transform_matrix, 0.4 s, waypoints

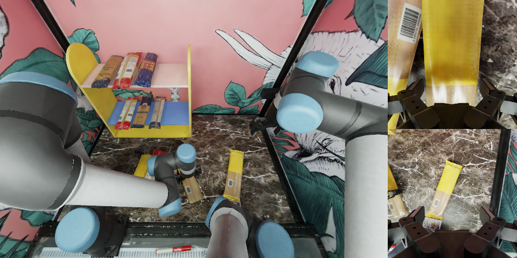R 337 -315 351, 8 2 -100, 14 -99 0, 84. L 264 -19 9, 0 0 -100, 45 -89 0, 85. Camera -27 -59 798, 63 3 -77, 6 -100 1
right matrix: 0.986 0.144 0.084 0.337 0.143 -0.990 0.015 -0.315 0.085 -0.003 -0.996 0.351; gripper: 0.084
left matrix: 0.894 0.448 0.000 0.264 0.448 -0.894 -0.001 -0.019 0.000 0.001 -1.000 0.009; gripper: 0.085

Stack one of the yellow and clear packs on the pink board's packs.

right matrix: 0.986 0.144 0.083 0.337 0.143 -0.990 0.017 -0.315 0.084 -0.004 -0.996 0.351; gripper: 0.085
left matrix: 0.894 0.449 0.000 0.264 0.449 -0.894 -0.001 -0.018 0.000 0.001 -1.000 0.012; gripper: 0.072
